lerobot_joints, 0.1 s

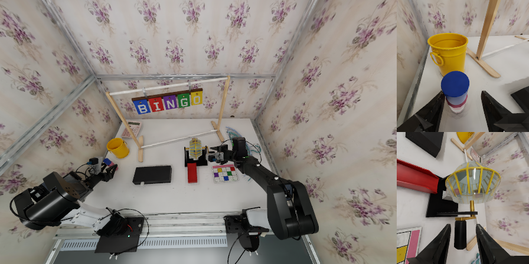R joints 7 81 40 0 -40 -86, 338 -151 137, 49 71 -50, 69 4 73, 44. L joints 53 94 26 24 61 38, 295 454 70, 91 -24 -34, -24 -97 5, 63. Camera -56 -60 791, 64 -2 -77, -2 -100 1
{"right_j1.pos": 7.5, "right_j2.pos": 81.3, "right_j3.pos": 39.7, "right_j4.pos": 0.4, "right_j5.pos": -40.2, "right_j6.pos": -86.0, "right_grip.pos": 48, "left_j1.pos": 52.9, "left_j2.pos": 94.4, "left_j3.pos": 25.7, "left_j4.pos": 24.0, "left_j5.pos": 60.7, "left_j6.pos": 37.7, "left_grip.pos": 69}

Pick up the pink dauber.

{"right_j1.pos": 7.5, "right_j2.pos": 81.3, "right_j3.pos": 39.7, "right_j4.pos": 0.4, "right_j5.pos": -40.2, "right_j6.pos": -86.0, "right_grip.pos": 49, "left_j1.pos": 53.0, "left_j2.pos": 94.4, "left_j3.pos": 25.9, "left_j4.pos": 25.7, "left_j5.pos": 58.2, "left_j6.pos": 37.6, "left_grip.pos": 27}
